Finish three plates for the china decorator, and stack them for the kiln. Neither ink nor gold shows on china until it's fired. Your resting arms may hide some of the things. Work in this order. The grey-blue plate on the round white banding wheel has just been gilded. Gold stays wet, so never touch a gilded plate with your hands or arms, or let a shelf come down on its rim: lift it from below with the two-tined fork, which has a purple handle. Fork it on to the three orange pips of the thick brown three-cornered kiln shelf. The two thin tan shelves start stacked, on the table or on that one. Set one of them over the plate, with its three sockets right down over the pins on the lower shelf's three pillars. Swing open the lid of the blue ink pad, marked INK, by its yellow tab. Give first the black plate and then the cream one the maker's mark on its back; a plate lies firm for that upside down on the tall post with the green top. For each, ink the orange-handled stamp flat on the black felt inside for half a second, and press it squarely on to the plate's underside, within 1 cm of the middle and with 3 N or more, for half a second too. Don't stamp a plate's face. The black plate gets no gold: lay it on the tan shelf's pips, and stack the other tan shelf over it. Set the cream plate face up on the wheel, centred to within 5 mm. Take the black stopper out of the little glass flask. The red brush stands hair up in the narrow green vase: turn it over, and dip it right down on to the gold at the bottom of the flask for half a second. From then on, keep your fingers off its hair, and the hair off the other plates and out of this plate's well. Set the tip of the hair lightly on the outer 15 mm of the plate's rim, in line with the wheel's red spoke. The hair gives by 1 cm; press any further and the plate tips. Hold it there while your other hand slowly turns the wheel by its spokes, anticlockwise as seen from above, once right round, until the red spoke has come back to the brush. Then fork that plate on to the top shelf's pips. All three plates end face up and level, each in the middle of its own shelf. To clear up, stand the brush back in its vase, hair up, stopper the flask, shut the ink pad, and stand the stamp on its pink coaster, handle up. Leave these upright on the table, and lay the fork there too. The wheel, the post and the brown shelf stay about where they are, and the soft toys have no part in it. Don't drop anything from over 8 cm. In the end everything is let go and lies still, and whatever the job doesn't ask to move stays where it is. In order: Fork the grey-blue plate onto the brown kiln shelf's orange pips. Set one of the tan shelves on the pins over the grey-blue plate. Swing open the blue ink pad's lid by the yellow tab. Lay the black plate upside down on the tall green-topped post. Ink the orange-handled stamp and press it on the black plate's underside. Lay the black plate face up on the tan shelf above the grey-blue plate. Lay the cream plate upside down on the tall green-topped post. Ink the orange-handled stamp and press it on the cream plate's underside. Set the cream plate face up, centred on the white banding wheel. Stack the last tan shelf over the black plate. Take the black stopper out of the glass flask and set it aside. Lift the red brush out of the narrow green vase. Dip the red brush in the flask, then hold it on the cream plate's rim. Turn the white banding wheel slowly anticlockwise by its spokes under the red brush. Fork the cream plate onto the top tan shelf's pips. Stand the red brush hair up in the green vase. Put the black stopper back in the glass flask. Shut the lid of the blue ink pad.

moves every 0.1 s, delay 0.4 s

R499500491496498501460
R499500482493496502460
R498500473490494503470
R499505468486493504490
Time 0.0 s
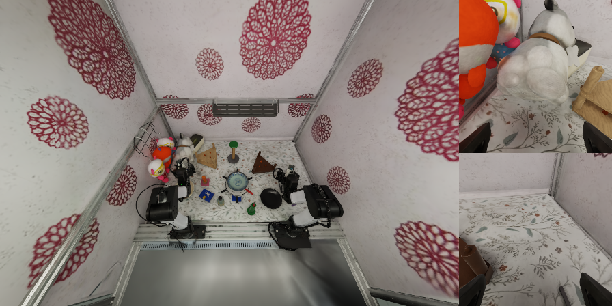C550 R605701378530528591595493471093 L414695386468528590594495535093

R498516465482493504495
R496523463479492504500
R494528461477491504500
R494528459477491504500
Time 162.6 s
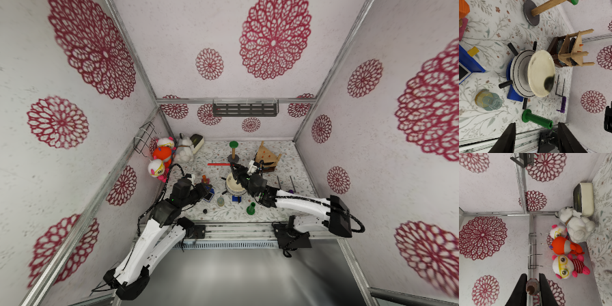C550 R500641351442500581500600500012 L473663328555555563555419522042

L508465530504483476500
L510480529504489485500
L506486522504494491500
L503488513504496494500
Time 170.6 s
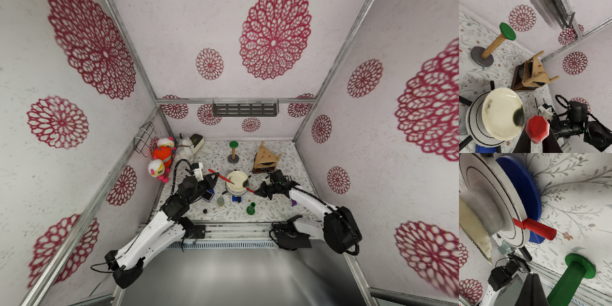C550 R538702333428569507560568457000 L485650340561525575562426475012

R498501495497499501500 L497528480520519539490
R498502494497499501500 L495530484518516534490
R499502494497499501500 L495533492511509522490
R499502495497499501500 L496536498504503513490
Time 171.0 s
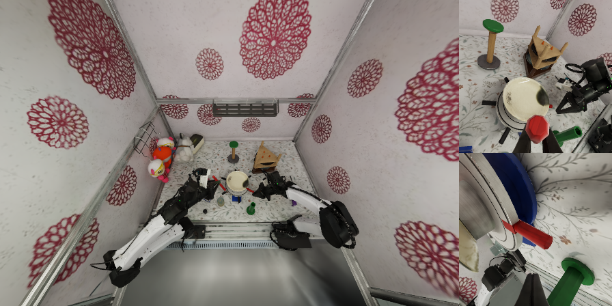C550 R536705333427568505561568459000 L486657332565535567575464445012

R500502496 L496530501501500507490
R500502497 L498519501501499503490
R500501498 L499504501
L500498501
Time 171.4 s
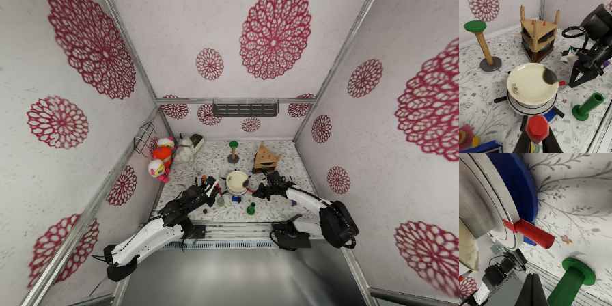C550 R536705332427568504561568460000 L487666327565544562571495430012

L500496502
L500497501
L500498501
hold
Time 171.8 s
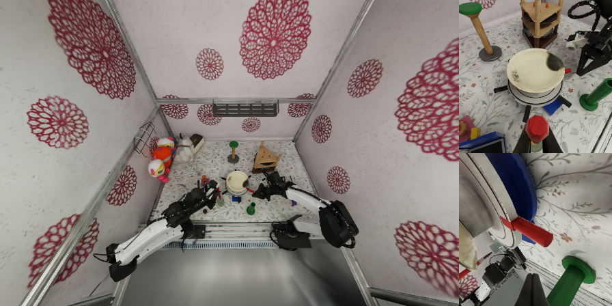C550 R535705331426567503561568459000 L486674327562548562571498430012

hold
hold
hold
hold
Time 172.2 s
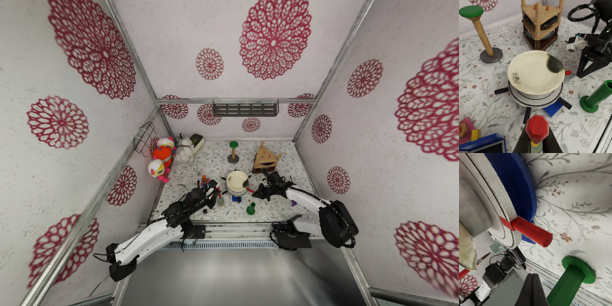C550 R535705331426567502561568459000 L486673328562547563571498430012

hold
L501504501498500501490
L502508501497500503490
L503512503496500504490
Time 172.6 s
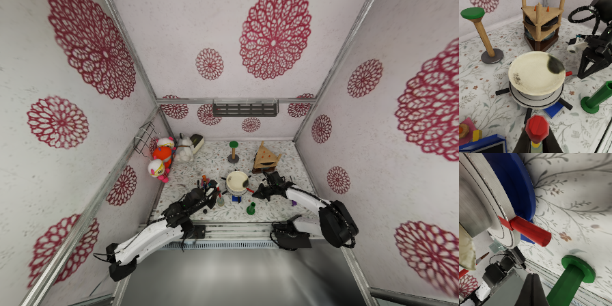C550 R535705331426568502561568458000 L486673328562546563572499430012

L504515504495500505490
L503517503496500503490
L503518501
L502522500500500499490
L501521500
L500520500502500496490
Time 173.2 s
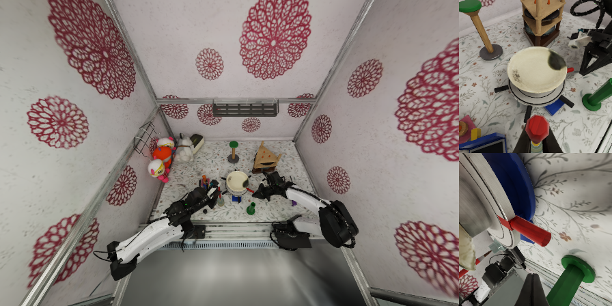C550 R535705331426568502561568458000 L486676328561550562572500430012

L501517500502500496490
L501513500502500496490
L502510501
L502506501500500498490
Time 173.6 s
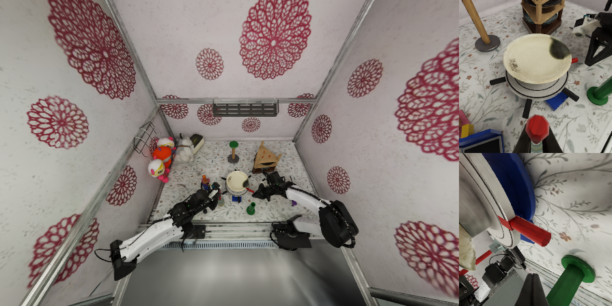C550 R535705331426568502561568458000 L486685328560552561572500430012

L501506500
L501504500
L501503500
hold
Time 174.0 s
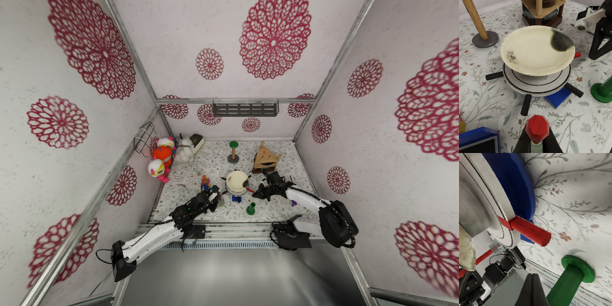C550 R535705331426568502561568458000 L486691328561550562572500430012

hold
hold
hold
hold
